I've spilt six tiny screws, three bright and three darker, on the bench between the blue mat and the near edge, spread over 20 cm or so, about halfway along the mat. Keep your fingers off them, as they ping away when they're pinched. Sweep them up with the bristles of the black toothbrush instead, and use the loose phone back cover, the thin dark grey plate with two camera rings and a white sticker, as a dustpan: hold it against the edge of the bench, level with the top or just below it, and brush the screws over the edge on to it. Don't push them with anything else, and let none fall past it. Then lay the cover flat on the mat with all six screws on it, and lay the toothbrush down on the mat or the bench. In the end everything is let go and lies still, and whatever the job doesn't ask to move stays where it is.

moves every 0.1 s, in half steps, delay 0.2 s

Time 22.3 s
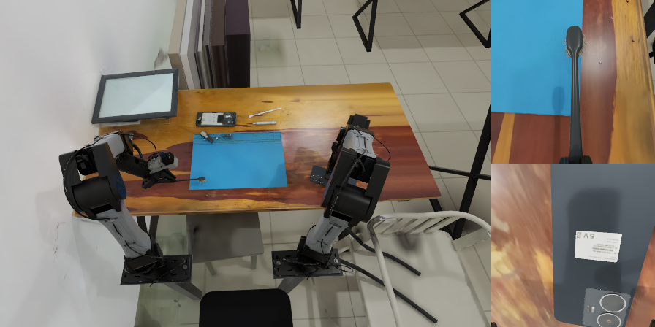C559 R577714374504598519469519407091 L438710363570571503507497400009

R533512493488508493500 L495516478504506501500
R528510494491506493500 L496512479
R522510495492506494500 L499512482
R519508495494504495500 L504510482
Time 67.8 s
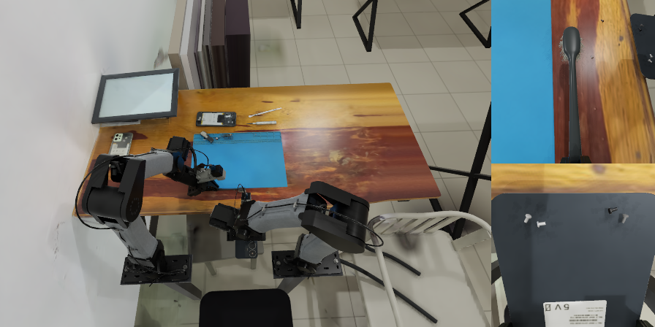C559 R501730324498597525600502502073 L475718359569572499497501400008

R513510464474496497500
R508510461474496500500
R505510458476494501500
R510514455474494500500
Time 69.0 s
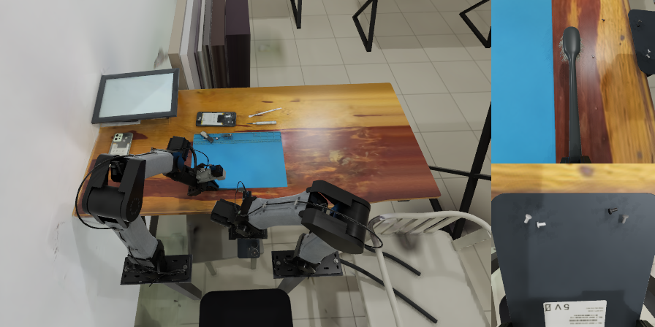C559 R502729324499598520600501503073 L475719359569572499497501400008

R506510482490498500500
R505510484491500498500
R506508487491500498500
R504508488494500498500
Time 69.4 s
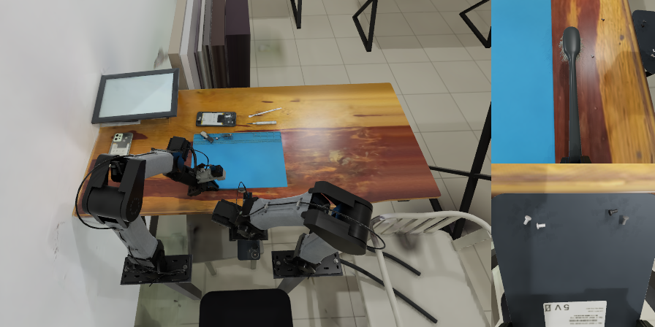C559 R503730322498598517600501504073 L475719359569572499497501400008

R503506492
R495496509
R493492515507500501500
R493492515509500502500
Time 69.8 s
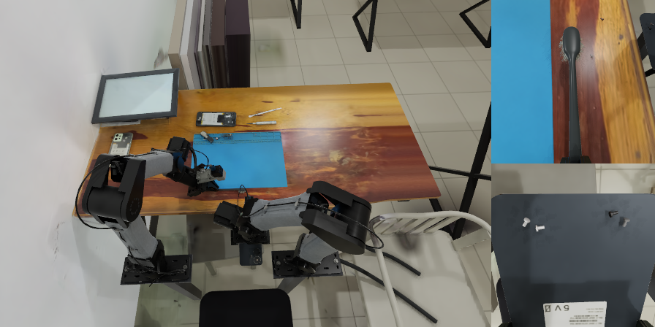C559 R504731319499599510600501504073 L475719359569572499497500400008

R493492515507500501500
R494494513507500501500
R493494512506500502500
R493494509
R492494507
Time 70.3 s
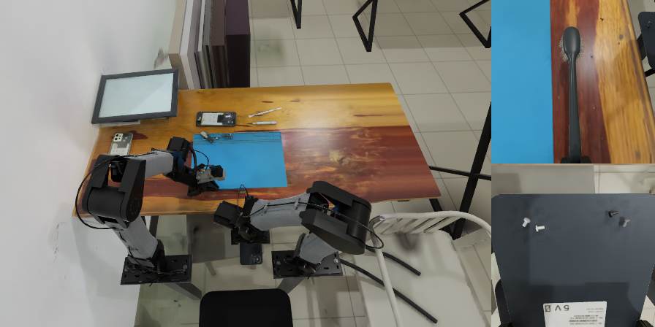C559 R504731320500599512600500504073 L475719359569572499497500400008

R492494504
R493496502
R496498502
hold
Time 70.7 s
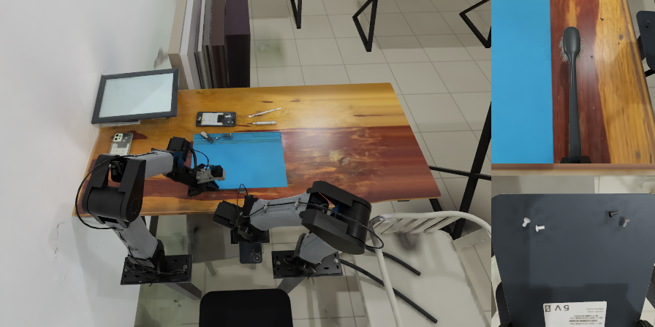C559 R504731320499599513600500504073 L475719359569572499497500400008

hold
R498500506 L496510499
R496500512 L490520497498504499500
R496500515 L491528495
R498500516 L494528498
R500504510 L496524502
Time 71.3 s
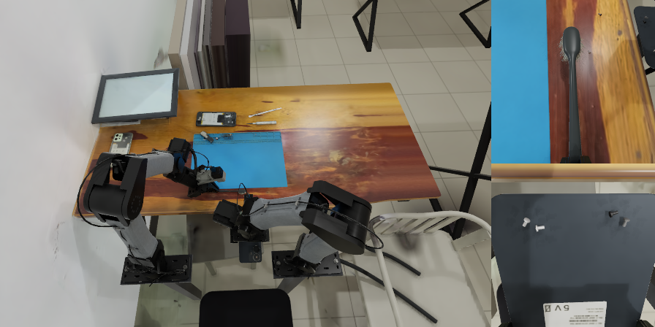C559 R503730322499599514600501504073 L475722357569572496495499400008

R499504507 L495522503
R499504507 L494518495
R498502506 L491516485
R498502506 L494516462498496506500
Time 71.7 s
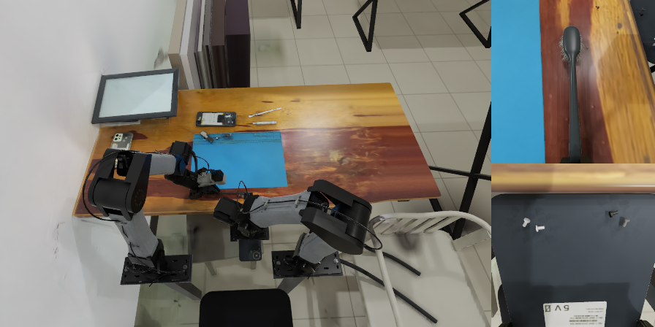C559 R503730322498599513600501504073 L476724358571570496494501400008

R498502506 L495516438497496508500
R498502506 L495516419491496508500
R499500507 L498516415490496510500
R499500507 L499516420491496511500
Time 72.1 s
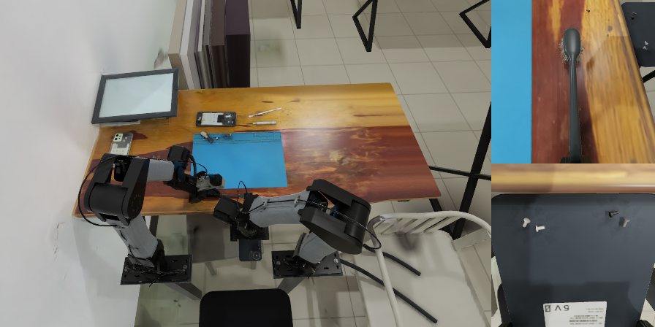C559 R503731322499599512600501504073 L476724352573568499494504400008

R499500507 L498516419491494511500
R498500506 L492514448493494512500
R501500506 L489512476492494514500
R501498506 L489486501494494511500
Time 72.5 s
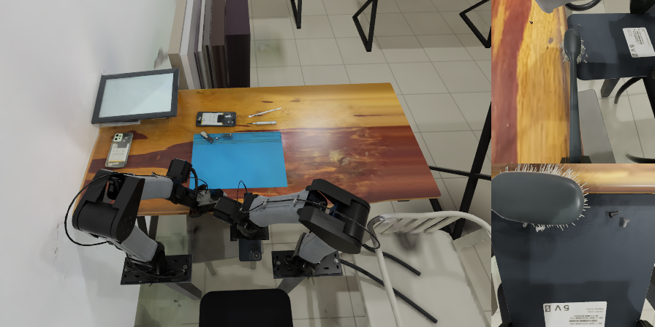C559 R503731322499599511600501504073 L477724340573568497493503400008

R499498504 L490462510497494510500
R499498504 L495452542505494507500
R501498506 L500450574513496503500
R501498506 L520468582512496501500
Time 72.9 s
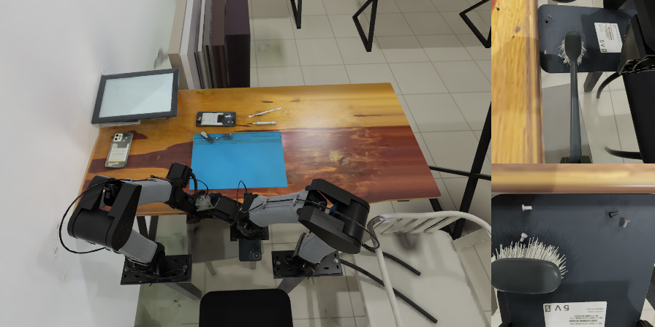C559 R503731322499599511600501504073 L476722337570571493494496400008

R499498504 L535486578508498503500
R499498504 L547496576505496504500
R499498504 L555496576503496502500
R499498504 L538502555502494504500
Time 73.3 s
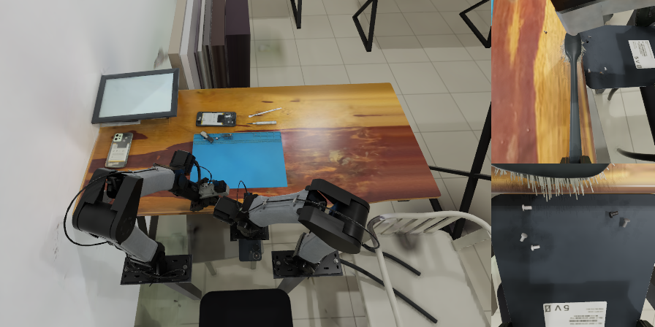C559 R503731322499599511600501504073 L481720348570571495493499400008

R499498504 L518506535502494504500
R499498504 L505512522502494504500
R499498504 L504516521503494502500
R499498504 L503522515
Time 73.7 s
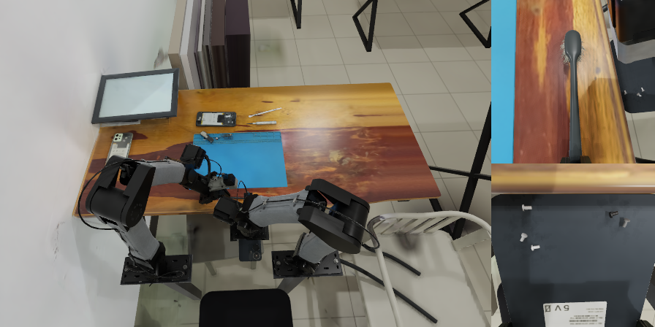C559 R503731322499599511600501504073 L485722353570571495494499400008

R499498504 L499526507
R499498504 L498522493496496505500
R499498504 L494520482495496506500
R499498504 L492518465495496509500
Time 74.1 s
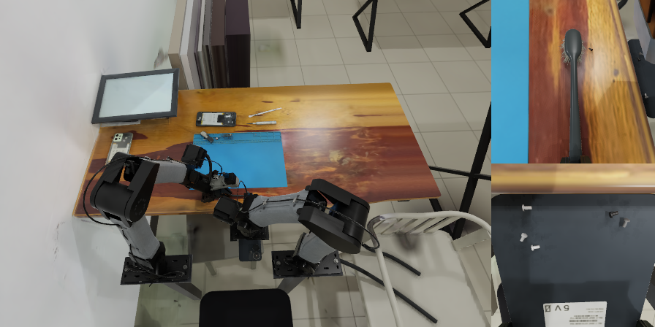C559 R503731322499599511600501504073 L486724355572569498495503400008

R499498504 L491516447494498511500
R499498504 L490516436494498511500
R499498504 L488516437496496512500
R499498504 L487516439496494512500
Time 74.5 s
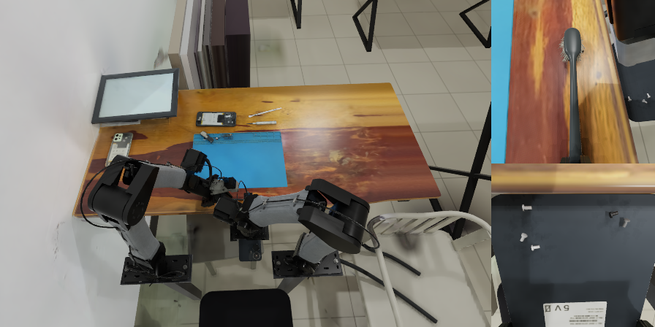C559 R503731322499599511600501504073 L487724349573568497494502400008

R500498503 L487516439496494512500
R499498504 L488514463496492512500
R499498504 L488510486496492512500
R499498504 L491484505497492510500
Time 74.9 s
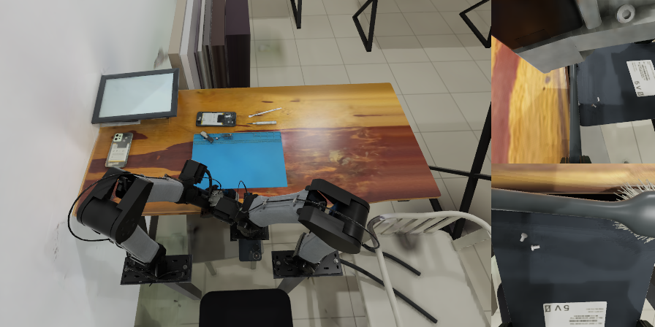C559 R503731322499599511600501504073 L487725340572569496493502400008

R499498504 L490460513498494509500
R500500500 L495452542505494507500
R501502496 L503448574514494501500
R501502496 L479462575516494500500
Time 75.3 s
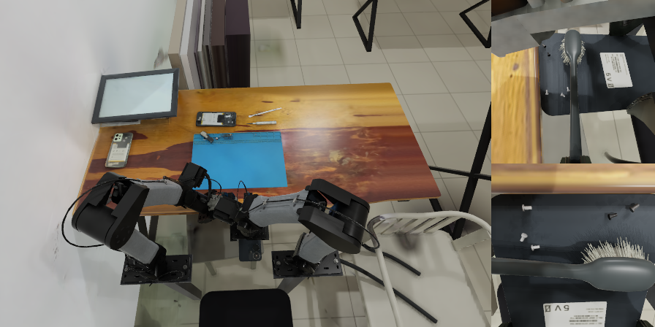C559 R503731322499599511600501504073 L485723337569572491494493400008

R501502496 L449480562512492501500
R502502497 L436490549510494500500
R502502497 L444488542511498499500
R502502497 L456484539514502496500
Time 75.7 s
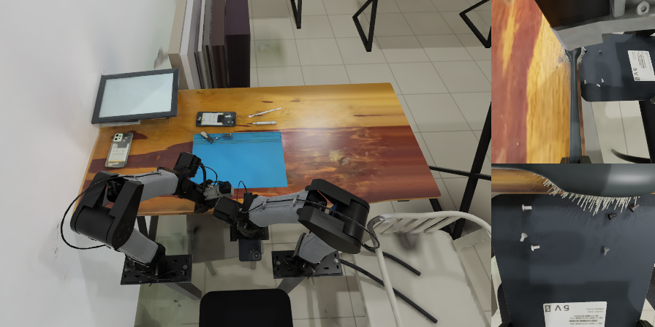C559 R503731322499599512600501504073 L478721344568573496500495400008

R502504497 L474482536514504496500
R502504497 L480482532511502496500
R504504498 L479482530508502496500
R504504498 L478484528508500496500
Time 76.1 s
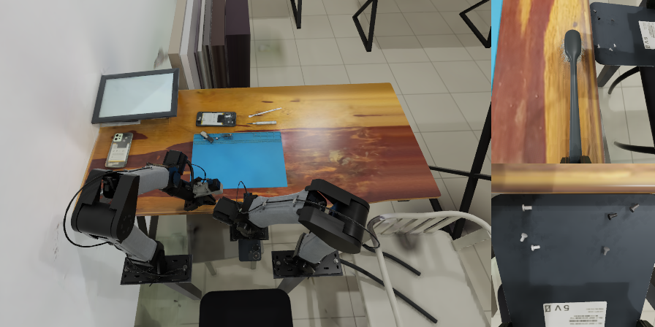C559 R503731322499599513600501504073 L472721347568573497499497400008

R504504498 L482484529510500497500
R505504497 L483484528508498496500
R504504498 L483484528507498498500
R504504498 L482486526507498498500
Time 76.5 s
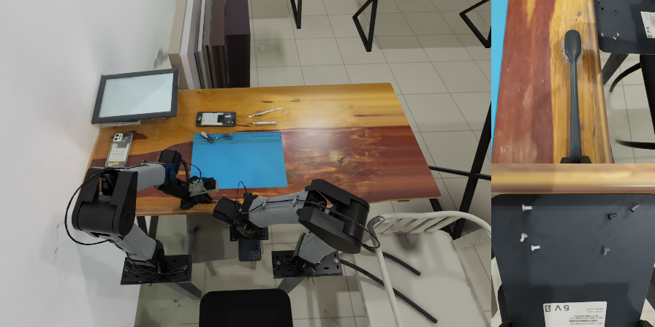C559 R503731322499599513600501504073 L469721348569573498499498400008

R504504498 L485484526507498498500
R504504498 L490484525507498498500
R505504497 L494484523507500498500
R505504497 L497484520505498497500
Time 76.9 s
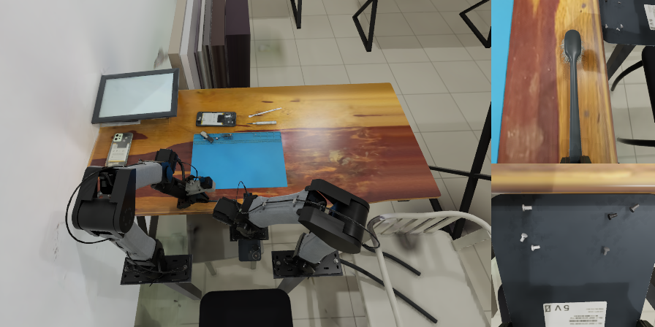C559 R503731322499599513600501504073 L467721349569573499500498400008

R505504497 L497486520
R504504498 L497486520
R504504498 L497486520
R504504498 L499488517
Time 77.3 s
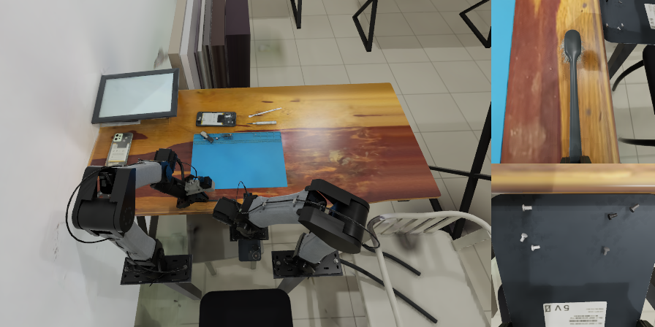C559 R503731322499599513600501504073 L466720350569572499500499400008

R504504498 L500492510
R505504497 L500496503
R505504497
R505504497
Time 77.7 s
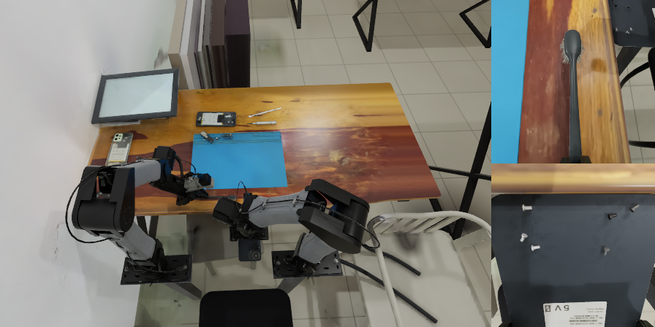C559 R503731322499599513600501504073 L466719352570572501501501400008

R504504498
R504504498
R504502495 L499510502
R502500491497502500500 L499520502
R504500482 L498526499
R503500474 L498528496
R504498470 L497526490
R506496467492502501500 L498526486
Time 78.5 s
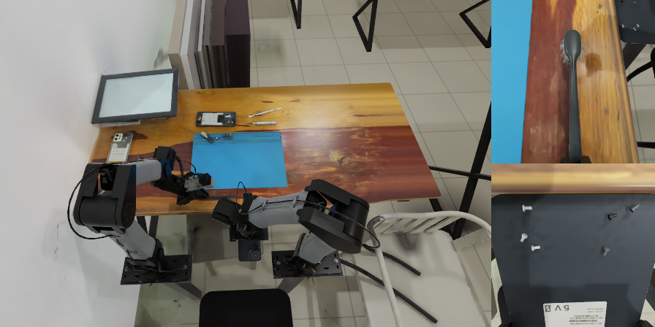C559 R503731322499599515600500504073 L466721353570571502501501400008

R510482467487502500500 L498520483
R512468466484502498500 L500518480
R506450464480500500500 L499516482
R494438465479500504500 L499514482
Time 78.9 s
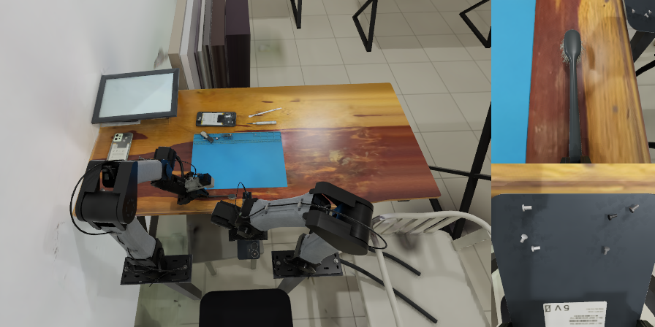C559 R503727323500598521600499503073 L466722354570571502501502400008

R495446491478500505500 L500514480
R495458516476500504500 L499514482
R501480508476496501500 L500512484
R499496512473492502500 L499510489
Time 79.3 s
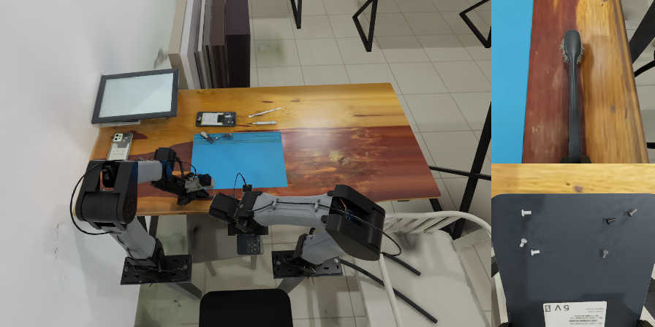C559 R502716328499597523600501500073 L466723353571571502501501400008

R501510521470490499500 L496510492
R499512524470490499500 L497508495
R492512527470488502500 L495508496
R485512532472488506500 L495506496
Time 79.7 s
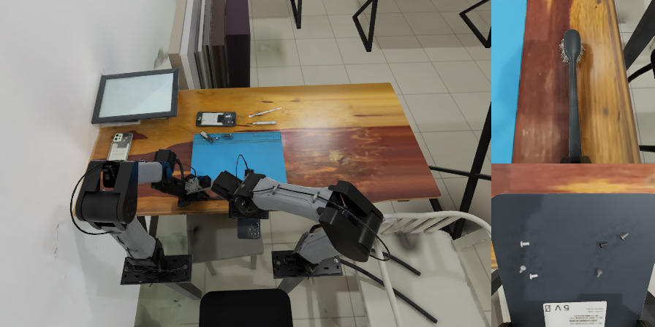C559 R504714339502597522600498498073 L467723352571570501501500400008

R484512530473488509500 L497506498
R482514532471488511500 L497506498
R480514535471488511500 L496506499
R476514530473490512500 L496506499
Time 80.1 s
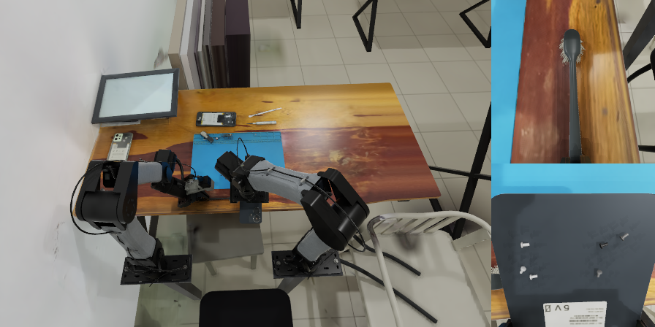C559 R505714351505598521600495499073 L467723352571570501501500400008

R475514531473490515500 L497504498
R474514536473490515500 L498504499
R474514533475492516500 L498504499
R474514533475490516500 L497504500
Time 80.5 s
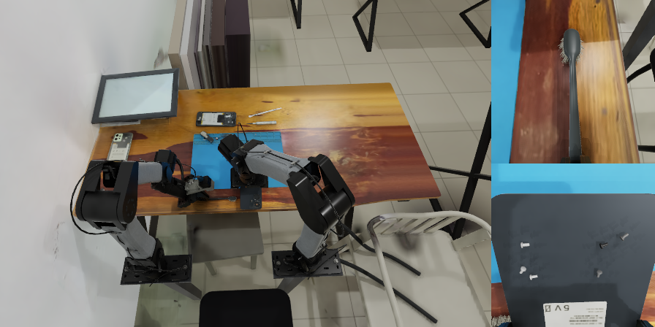C559 R505714364506598520600494500073 L467723352571570501501500400008

R474516536473490515500 L497504500
R475516531473492515500 L497504500
R474518533472492516500 L497502500
R473518535472492516500 L497502500
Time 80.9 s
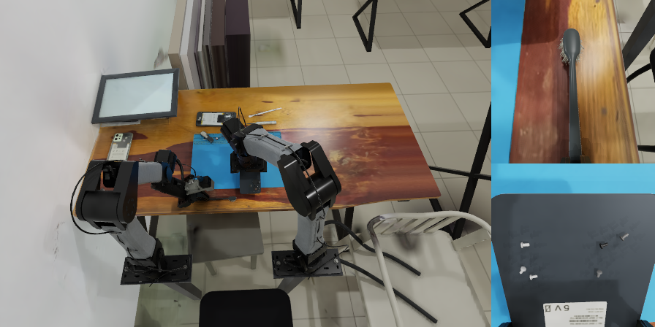C559 R504713378506598521600494500073 L466724352571570501501500400008

R471520531474492517500
R471530521470494519500
R472538506465494518500
R470540496464494520500
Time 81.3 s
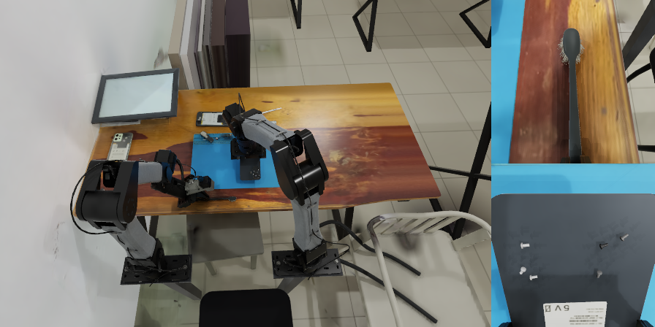C559 R504713390507598519600493501073 L466724352571570501501500400008

R470544479464494520500
R468544467465496521500
R468542462467496520500
R470540461471498521500
